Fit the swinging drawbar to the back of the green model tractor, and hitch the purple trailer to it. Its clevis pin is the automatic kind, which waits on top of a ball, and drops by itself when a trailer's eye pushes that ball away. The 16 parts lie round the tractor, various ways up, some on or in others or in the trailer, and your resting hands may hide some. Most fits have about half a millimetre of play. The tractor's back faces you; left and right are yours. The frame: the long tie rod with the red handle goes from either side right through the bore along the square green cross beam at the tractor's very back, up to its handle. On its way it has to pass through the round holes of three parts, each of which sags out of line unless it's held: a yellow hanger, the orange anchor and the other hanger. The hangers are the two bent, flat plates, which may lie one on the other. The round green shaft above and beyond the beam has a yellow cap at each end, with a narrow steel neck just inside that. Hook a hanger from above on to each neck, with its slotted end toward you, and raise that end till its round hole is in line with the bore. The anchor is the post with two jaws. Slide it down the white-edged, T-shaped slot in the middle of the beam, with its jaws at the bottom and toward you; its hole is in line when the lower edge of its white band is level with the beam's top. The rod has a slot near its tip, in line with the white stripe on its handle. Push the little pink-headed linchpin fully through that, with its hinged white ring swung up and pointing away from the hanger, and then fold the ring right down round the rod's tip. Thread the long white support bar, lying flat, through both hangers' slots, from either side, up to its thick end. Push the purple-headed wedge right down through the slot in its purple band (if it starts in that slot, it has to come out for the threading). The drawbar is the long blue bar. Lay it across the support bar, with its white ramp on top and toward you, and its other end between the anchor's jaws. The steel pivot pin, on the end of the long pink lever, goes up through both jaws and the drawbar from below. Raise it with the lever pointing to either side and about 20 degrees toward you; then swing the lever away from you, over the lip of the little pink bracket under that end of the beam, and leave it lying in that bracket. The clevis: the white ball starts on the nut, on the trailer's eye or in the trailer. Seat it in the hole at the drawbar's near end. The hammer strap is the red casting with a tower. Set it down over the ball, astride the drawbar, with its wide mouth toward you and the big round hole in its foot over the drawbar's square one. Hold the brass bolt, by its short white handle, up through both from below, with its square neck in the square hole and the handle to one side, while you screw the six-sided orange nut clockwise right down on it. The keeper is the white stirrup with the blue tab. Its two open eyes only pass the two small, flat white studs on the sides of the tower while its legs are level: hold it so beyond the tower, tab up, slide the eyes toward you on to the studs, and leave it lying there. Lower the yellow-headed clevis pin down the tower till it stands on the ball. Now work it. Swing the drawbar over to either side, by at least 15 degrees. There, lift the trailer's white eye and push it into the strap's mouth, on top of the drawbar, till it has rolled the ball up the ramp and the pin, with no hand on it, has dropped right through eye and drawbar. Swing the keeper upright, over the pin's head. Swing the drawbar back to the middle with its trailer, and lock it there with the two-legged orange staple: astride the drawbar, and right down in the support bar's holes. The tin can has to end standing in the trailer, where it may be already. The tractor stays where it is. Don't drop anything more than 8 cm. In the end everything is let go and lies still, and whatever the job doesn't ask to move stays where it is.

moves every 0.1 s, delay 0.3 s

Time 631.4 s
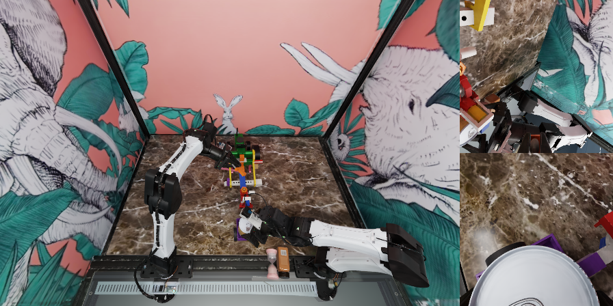C551 R522700309439574529547504588090 L516661360587545480549418529006

R506492497
R512483494
R519475491
R522473490
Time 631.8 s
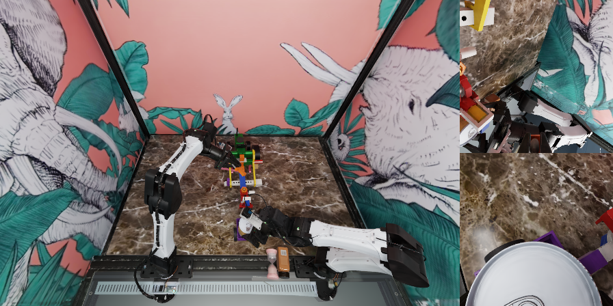C551 R523700309439574529547504588091 L516661360587545480549418529006

R523462490
R523449490498500497500
R517443497503499499500
R515449502508499499500
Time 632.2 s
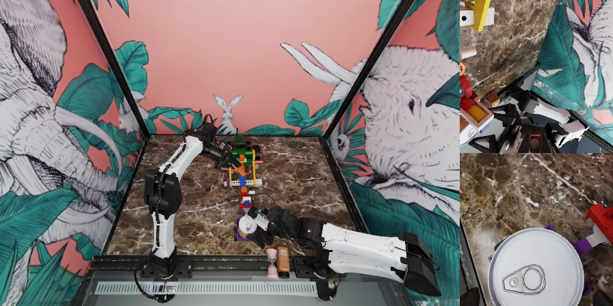C551 R527693307437572530547504588091 L516661360587545480549418529006

R512472511515499497500
R507486520521499497500
R502488527526499499500
R497487531529499502500
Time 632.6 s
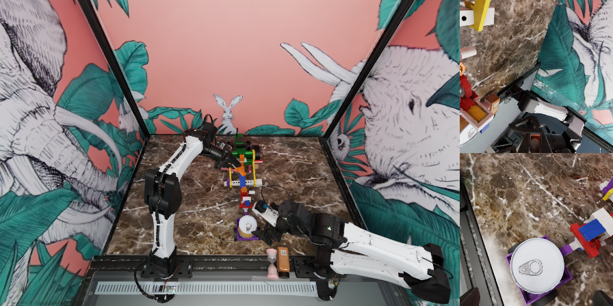C551 R530676307434568533546502589091 L516661360587545480549418529006

R494482533531499504460
R492477533532499506460
R491473534533499507463
R490471534533499507484
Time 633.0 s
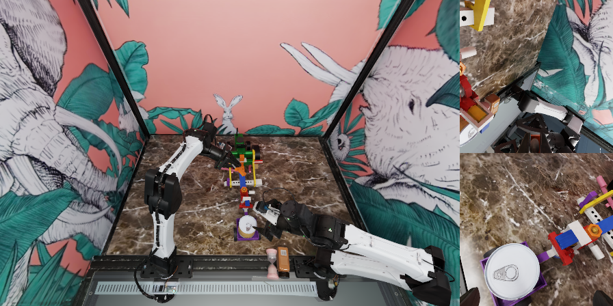C551 R531676313435561545544482588082 L516661360587545480549418529006

R490470533534499508492
R489469533534498508500
R489469532534498508500
R489466531534498508500
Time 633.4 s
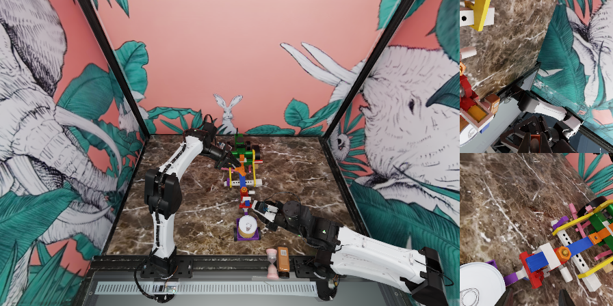C551 R529674322432545558544461581036 L516661360587545480549418529006

R488463528535497509500
R488461526535496510500
R491463517528496509500
R492462514527496509500
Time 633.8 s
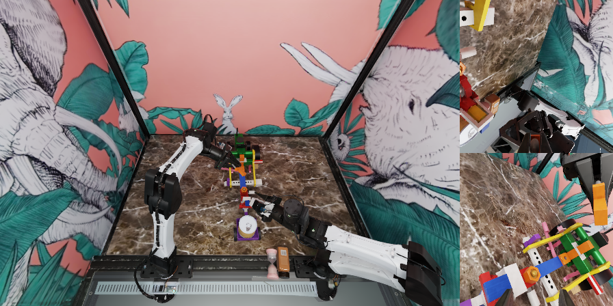C551 R527673332431526568544441568036 L516661360587545480549418529006

R493462512526496509500
R494470513524497507500
R496476508518497506500
R497475505517497506500
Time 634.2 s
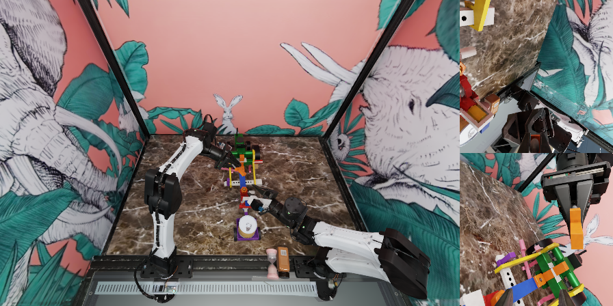C551 R524668338429507570546429554036 L516661360587545480549418529006

R498475504516497506500
R498481506515498504500
R497483506514498504500
R497483506514499504500
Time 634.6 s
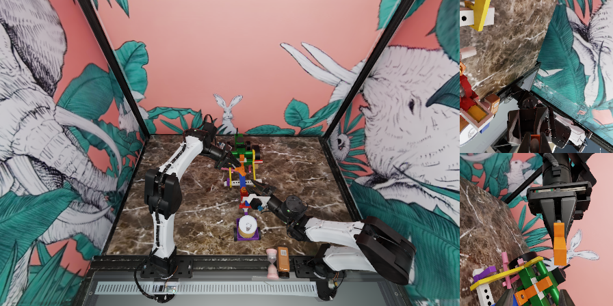C551 R522665342427494568547424544036 L516661360587545480549418529006

R498482506514499504500
R499481504511499504500
R499480502509499504500
R499481501507499504500
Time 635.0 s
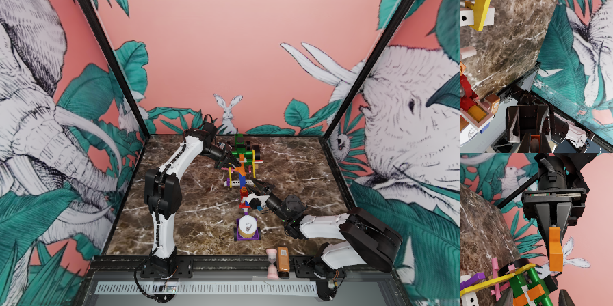C551 R522665344427487567548420537036 L516661360587545480549418529006

R499485501505500503500
R499488502504500502500
R499489503504500501500
R499490503503500501500
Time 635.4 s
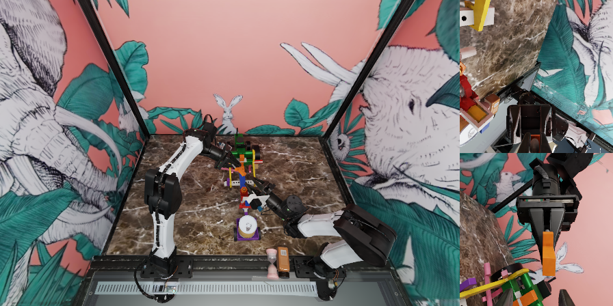C551 R522663345426482565549419533036 L516661360587545480549418529006

R499493502
R499498500
hold
hold
